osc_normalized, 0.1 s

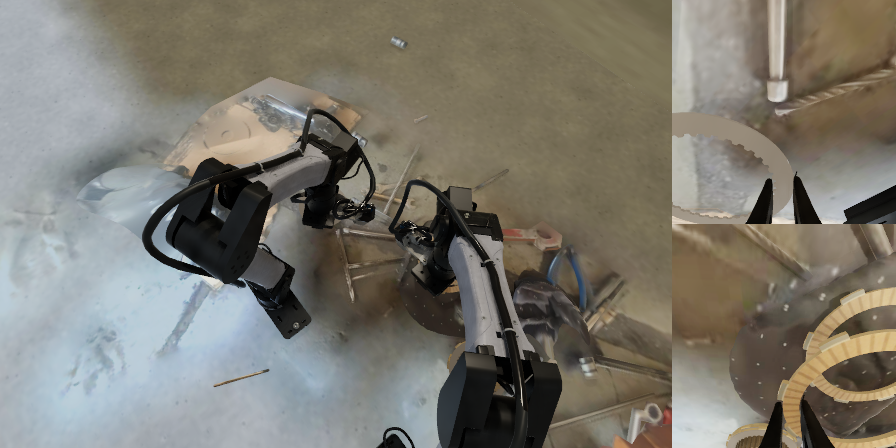R 275 35 73, -1 -5 -100, 100 5 -1, 11. L 178 294 48, -7 -1 -100, -71 -71 5, 13. Camera 0 0 812, 24 32 -92, 79 -61 0

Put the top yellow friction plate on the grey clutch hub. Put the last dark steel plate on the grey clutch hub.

[-0.079, -0.041, 0.010, -0.001, 0.005, -0.062, 1.00, 0.004, -0.026, 0.024, -0.003, 0.007, -0.016, 1.00]
